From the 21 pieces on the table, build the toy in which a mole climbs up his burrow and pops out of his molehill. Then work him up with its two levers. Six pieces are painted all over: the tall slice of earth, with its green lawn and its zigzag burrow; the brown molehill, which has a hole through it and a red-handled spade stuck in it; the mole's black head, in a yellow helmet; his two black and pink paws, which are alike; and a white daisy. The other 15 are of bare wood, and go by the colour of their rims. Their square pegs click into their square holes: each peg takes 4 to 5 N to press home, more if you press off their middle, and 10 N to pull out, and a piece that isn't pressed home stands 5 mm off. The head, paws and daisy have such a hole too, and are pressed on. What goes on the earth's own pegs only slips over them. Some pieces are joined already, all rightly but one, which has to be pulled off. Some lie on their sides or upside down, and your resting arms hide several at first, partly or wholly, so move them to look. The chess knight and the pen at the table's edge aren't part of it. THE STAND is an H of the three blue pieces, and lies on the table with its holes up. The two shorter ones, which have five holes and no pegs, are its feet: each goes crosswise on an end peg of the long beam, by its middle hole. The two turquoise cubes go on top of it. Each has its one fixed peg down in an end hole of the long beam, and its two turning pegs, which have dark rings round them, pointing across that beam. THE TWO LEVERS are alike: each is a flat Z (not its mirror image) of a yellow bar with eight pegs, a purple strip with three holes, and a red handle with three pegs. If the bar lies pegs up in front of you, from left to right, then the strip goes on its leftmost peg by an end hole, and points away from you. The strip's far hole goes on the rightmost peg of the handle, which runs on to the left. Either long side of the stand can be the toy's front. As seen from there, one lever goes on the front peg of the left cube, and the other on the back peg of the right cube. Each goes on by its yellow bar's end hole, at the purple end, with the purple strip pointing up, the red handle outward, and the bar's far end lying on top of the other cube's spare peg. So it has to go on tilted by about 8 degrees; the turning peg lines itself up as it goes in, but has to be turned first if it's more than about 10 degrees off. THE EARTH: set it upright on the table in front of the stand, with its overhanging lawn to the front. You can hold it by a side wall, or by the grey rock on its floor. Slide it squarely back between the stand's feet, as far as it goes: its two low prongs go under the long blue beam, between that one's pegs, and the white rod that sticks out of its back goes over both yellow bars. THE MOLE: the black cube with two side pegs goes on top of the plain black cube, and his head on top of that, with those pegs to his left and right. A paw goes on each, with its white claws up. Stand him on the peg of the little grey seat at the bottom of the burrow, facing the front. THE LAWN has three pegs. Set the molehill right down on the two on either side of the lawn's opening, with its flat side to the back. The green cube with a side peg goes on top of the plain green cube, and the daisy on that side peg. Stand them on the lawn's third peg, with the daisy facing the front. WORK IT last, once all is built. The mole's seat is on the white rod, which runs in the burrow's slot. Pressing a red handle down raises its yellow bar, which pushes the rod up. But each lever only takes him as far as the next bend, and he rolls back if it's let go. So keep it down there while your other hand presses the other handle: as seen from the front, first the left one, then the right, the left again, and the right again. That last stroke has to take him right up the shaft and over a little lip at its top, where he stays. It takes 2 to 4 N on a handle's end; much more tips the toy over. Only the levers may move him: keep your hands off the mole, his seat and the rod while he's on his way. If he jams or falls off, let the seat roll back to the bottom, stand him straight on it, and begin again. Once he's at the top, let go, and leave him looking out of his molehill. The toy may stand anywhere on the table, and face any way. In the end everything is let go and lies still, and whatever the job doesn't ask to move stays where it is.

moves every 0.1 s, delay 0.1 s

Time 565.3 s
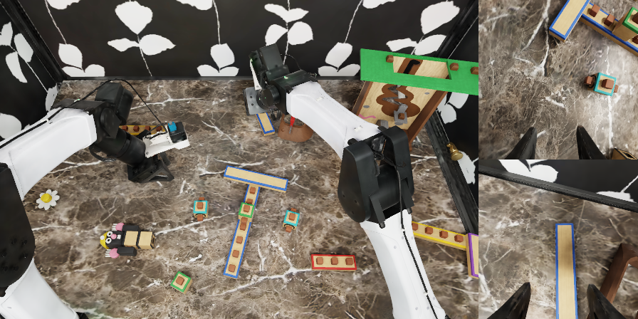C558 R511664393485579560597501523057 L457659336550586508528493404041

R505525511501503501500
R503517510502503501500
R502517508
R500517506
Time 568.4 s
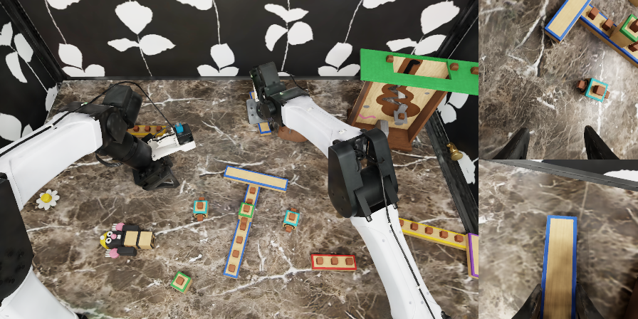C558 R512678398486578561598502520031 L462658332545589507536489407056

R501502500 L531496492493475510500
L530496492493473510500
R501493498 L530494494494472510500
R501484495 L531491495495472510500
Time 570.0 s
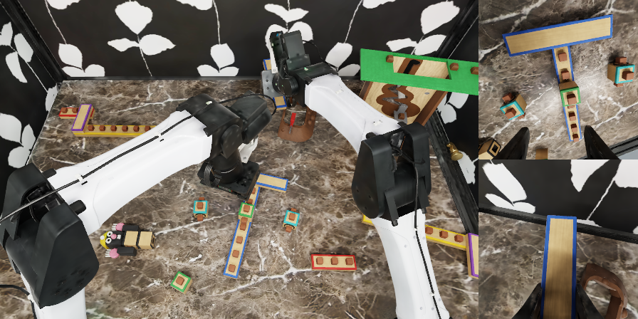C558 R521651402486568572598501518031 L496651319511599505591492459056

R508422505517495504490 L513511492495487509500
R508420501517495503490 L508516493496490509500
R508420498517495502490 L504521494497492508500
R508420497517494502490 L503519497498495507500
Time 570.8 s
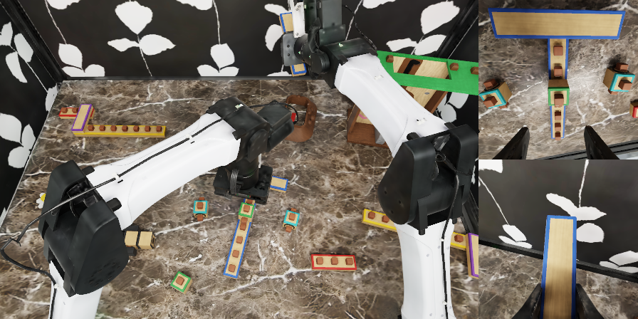C558 R530622405483550585598499521031 L501654316504600499597496475056

R508424488517494500490 L502514501500500504500
R508422485518494500490 L502514500500501504500
R508421483518494500490 L502514500500501504500
R508423481518494500490 L502514500500501504500
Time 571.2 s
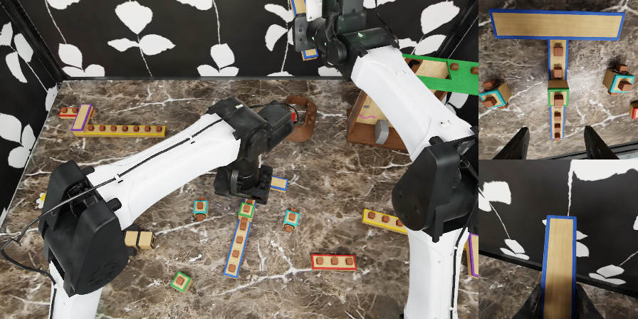C558 R534608404481540590597496522031 L501654316504600500597496475056

R509425480518494499490 L502514500500501504500
R509427479517494499490 L502514500500501504500
R509428477517494498490 L502514500500501504500
R508428474517494498490 L502512500500501503500
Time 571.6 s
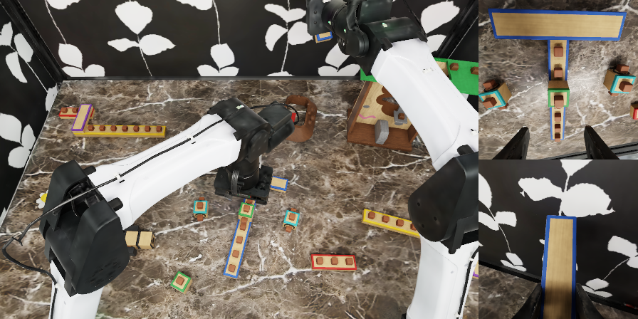C558 R538594401480530593597492524031 L501655316503600499597497475056

R506428470518494497490 L501507500
R506429467518494497490 L500502501
R506430466518494497490
R506431465518494497490
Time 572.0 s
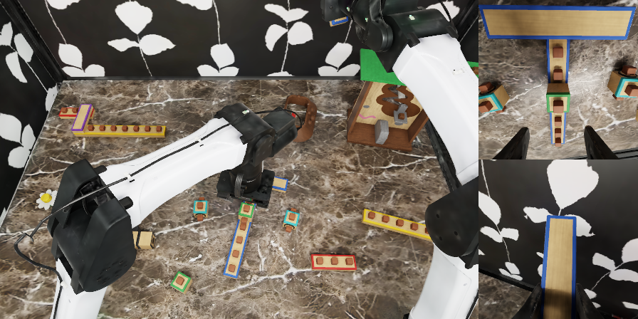C558 R541580396478520596596487525031 L501658315501600499597499474056

R506432465518494496490
R504435461517493496490
R503437459517493495490
R503440456517493495490
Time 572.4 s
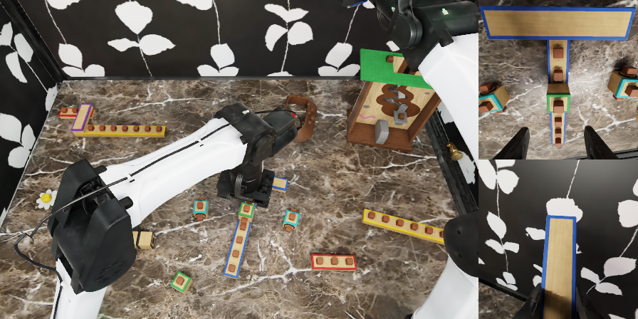C558 R544566389476509597595481526031 L501658316501600499597499474056

R502441454517493494490
R501443452517493494490
R500445451517493493490
R498448449517492493490
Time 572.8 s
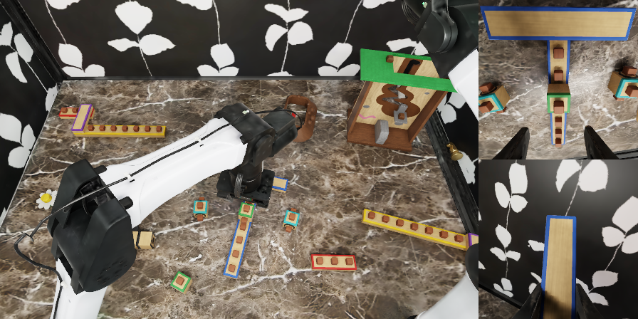C558 R546554379472499596593474527031 L501658316500600499597499474056

R497452447517492493490
R496456449516492493490
R496464458513493494490
R495468462512493494490
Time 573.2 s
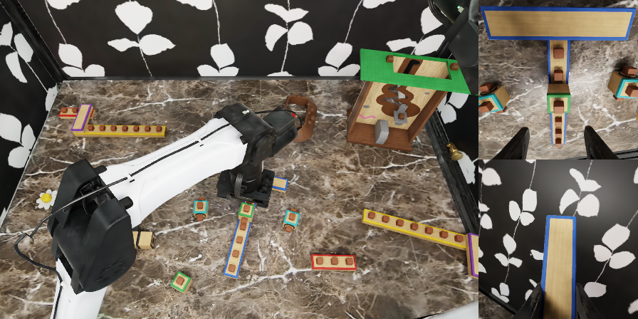C558 R546544368467490594590466528031 L501658316500600499597499474056

R495476465510494494490
R495481466509494495490
R495480467508495496490
R496478469509495496490
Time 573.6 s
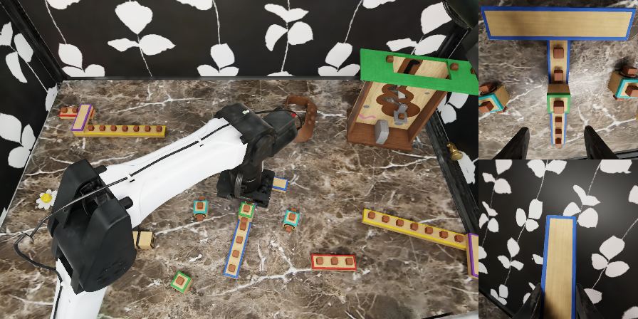C558 R545541362463487592587461530031 L501658316500600499597499474056

R496478471509495497490
R495482473508495497490
R496483474507496497490
R496483475507496497490
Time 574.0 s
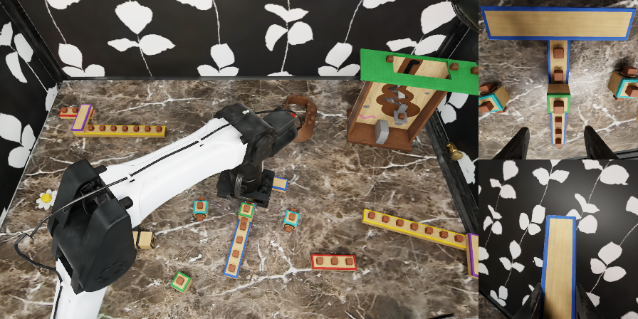C558 R544538358460484590585458530031 L501658316500600499597499474056

R496482474507496497490
R496484477506496498490
R496486479505497498490
R497487482505497498490
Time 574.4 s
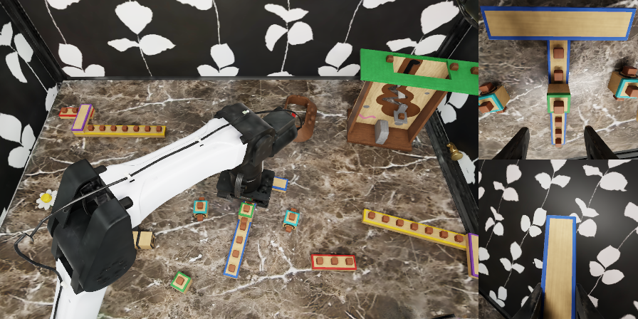C558 R544537356459483590585456530031 L501658316500600499597499474056

R497488483504497499490
R498488483504497499490
R497488483504497499490
R497488483504497499490
R497489483504498499490
R497488483504498499490
R498489483504498499490
R499488483504498499490
R498488483504498499490
R498488483504497499490
R500500500500500500490
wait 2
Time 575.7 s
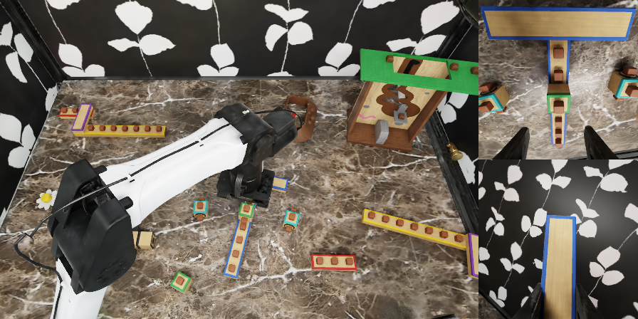C558 R544537356459483589584455530031 L501658316500600499597499474056

R499498497
R499495494
R499494493
R499494493
R500494494
R500494494
R500494493
R499494493
R499494493
R499494493
R500494494
R500494494
R500494494
R500494494
R500494494
R500494494
R500494494
R500494494
R500496495
R500499499500500500490
R500500500
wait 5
R503502492499499499490 L500494500
R506504484497498498490 L500488500
R509509470495496497490 L500491500
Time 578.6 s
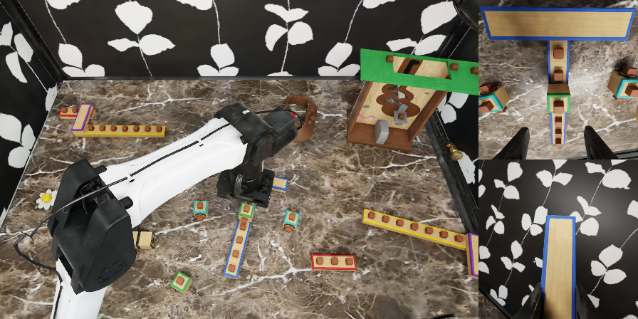C558 R544539357459484590584456531031 L501657316501600500597499474056

R511513458494494496490 L499498499
R508510458495494496490 L497504497
R503513457495492496490 L497507496
R500520459494492495490 L497508496
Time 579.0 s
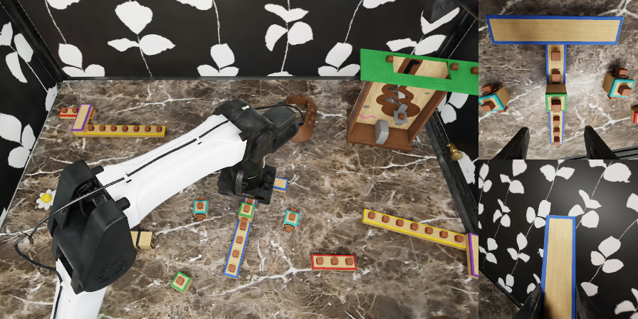C558 R549541347457489590583456534031 L502655317502600501597498474056

R500530460491491494490 L497510497
R499533459491491494490 L497508497
R497533458492491494490 L498507498
R495535458492491494490 L498506498
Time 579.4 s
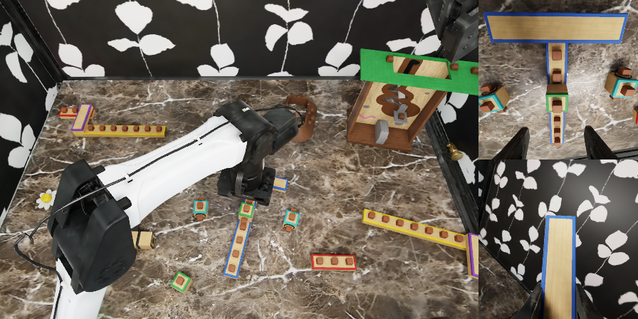C558 R551547335452496588579455541031 L502656316501600500597499474056

R493536460492491494490 L498505498
R492537462492491494490 L498505498
R491539464491492495490 L498505498
R490541465491492495490 L498504498
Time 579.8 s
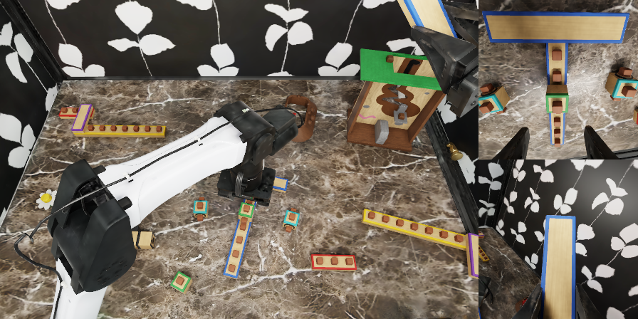C558 R550556323447504585574454549031 L502657316501600500597499474056

R489542466491492495490 L499503499
R488542466492492495490 L499502499
R485542467492492495490 L499502499
R484543468492492495490 L499502499
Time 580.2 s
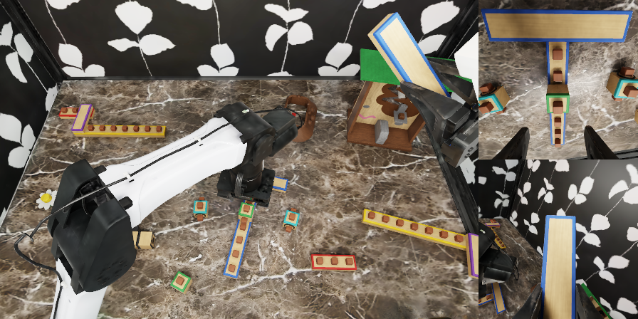C558 R548567313444512582570455555031 L502657316501600500597499474056

R485542470492493495490 L499502499
R487543473492494495490 L499502499
R487544475493495495490 L499502499
R487545477492496495490
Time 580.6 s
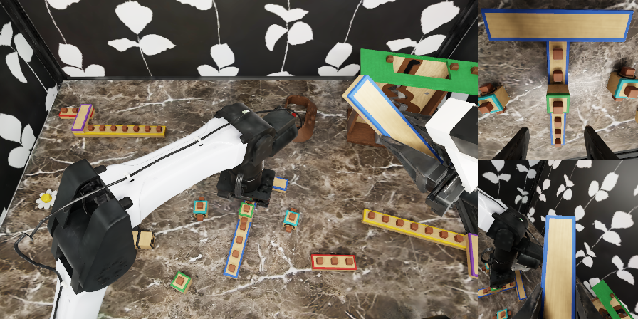C558 R542577302437518576564456563031 L501657316501600500597499474056

R487544477493496495490
R488542479493498496490
R490539482494499496490
R490539484493500496490
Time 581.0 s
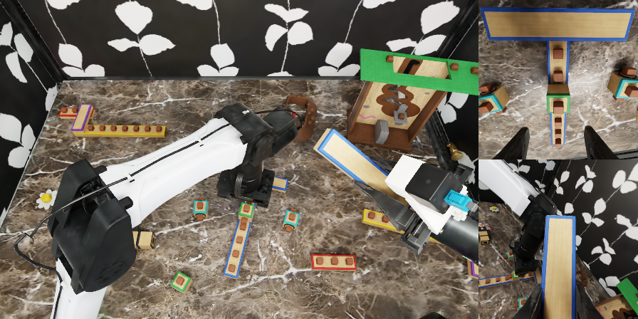C558 R537590294432526569556458571031 L501658316501600500597499474056

R490539486493500497490
R492534489494501497490
R491534490495501498490
R489533490495501498490
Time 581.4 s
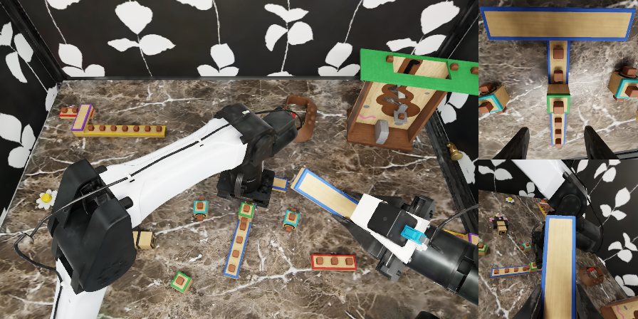C558 R532602289430534564551460576031 L501658316501600500597499474056

R488532490496501499490
R486531492496501499490
R484529494497501500490
R482530494496500501490
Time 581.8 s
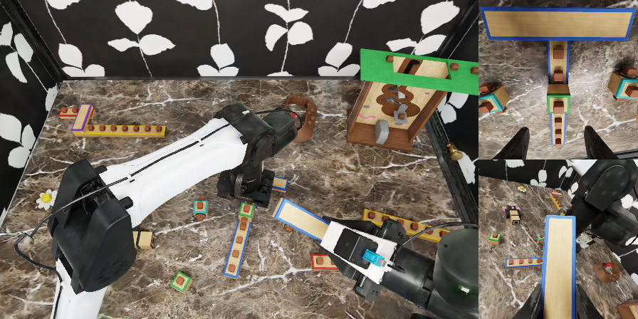C558 R527614284430541558546463581031 L501658316501600500597499474056

R479531495496500500490
R476533496495499500490
R474532496495498500490
R473532497495498501490
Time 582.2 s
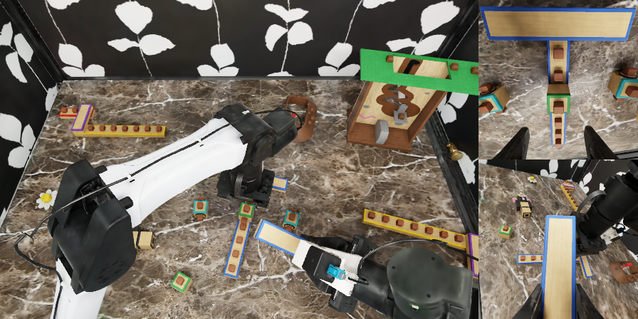C558 R520626281430548554542466584031 L501658316501600500597499474056

R471530497495497501490
R469529497496497502490
R468527499496496502490
R467526499495495503490
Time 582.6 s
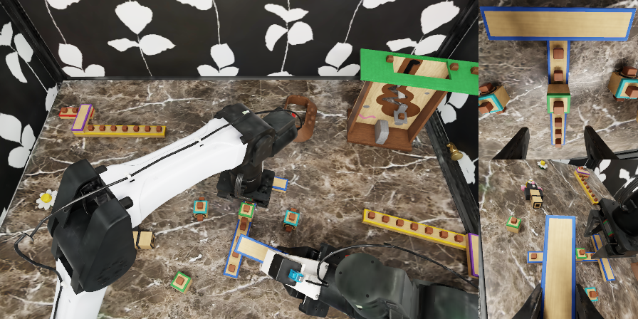C558 R512639280432555548537470588031 L501658316501600500597499474056

R468521500496495504490
R466521501495494504490
R465522502494493504490
R470514502495494505490
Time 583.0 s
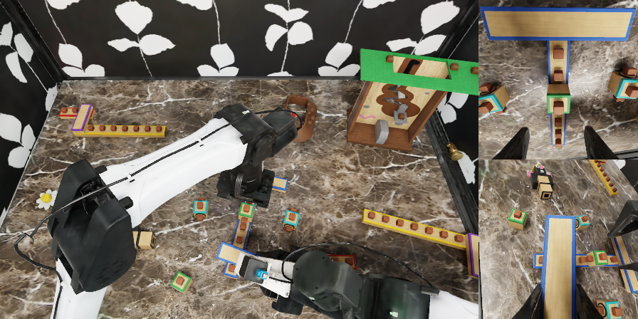C558 R504651281434562543533473590031 L501658316501600500597499474056

R471512503496494505490
R472507504497494506490
R472508505497495505490
R477501503499495506490
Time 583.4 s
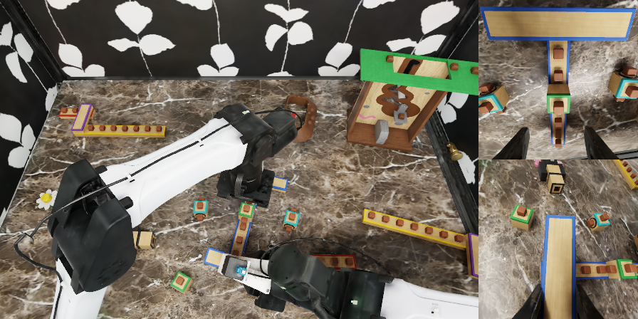C558 R498661282434566536529478593031 L501658316501600500597499474056

R482497502500496507490
R486497501501496507490
R490502501501497505490
R493506499501497503490
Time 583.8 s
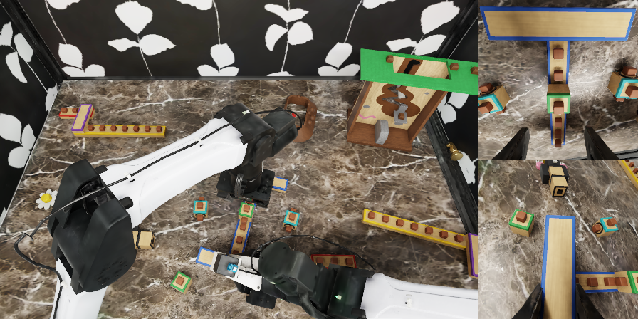C558 R494663283432564535529480594031 L501658316501600500597499474056

R496508498500497502490
R498509497500497502490
R499510497500497501490
R499510497
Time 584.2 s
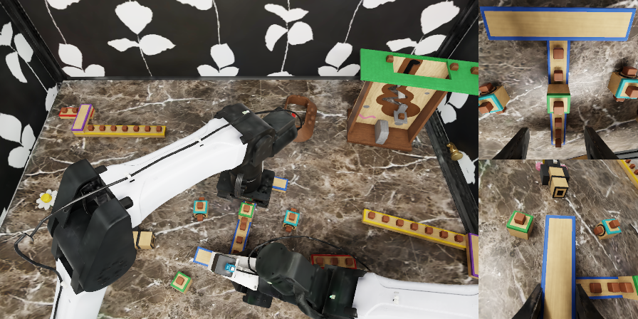C558 R493665284431563535529480594031 L501658316501600500597499474056

R499508497
R500506497
R500504497
R500503497
